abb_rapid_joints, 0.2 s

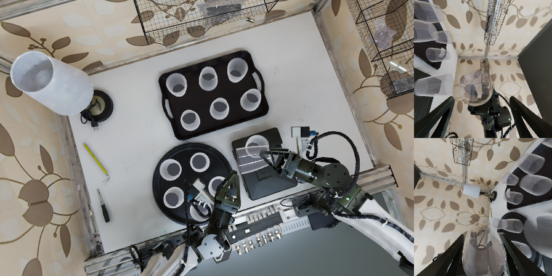R joints 32 42 29 4 -17 71, 241 -106 270, 66 74 -15, 10 -28 -95, 62. L joints -73 73 22 59 -36 -86, 200 -1 261, 80 -58 11, -8 8 99, 94. Camera 254 64 974, 11 -3 -99, -29 -96 0
T_ROB_R: MoveAbsJ [31.7,42.4,28.9,4.1,-16.6,71.3], vmax, fine, tool0;
T_ROB_R: g_MoveTo 61.9;
T_ROB_L: MoveAbsJ [-73.1,72.6,22.1,59.1,-36.4,-86.4], vmax, fine, tool0;
T_ROB_L: g_MoveTo 94.1;

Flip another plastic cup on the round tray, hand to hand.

T_ROB_R: MoveAbsJ [35.9,38.5,32.9,-12.4,-12.9,56.6], vmax, fine, tool0;
T_ROB_R: g_MoveTo 21.7;
T_ROB_L: MoveAbsJ [-69.3,64.3,16.9,49.2,-23.7,-72.8], vmax, fine, tool0;
T_ROB_L: g_MoveTo 94.6;
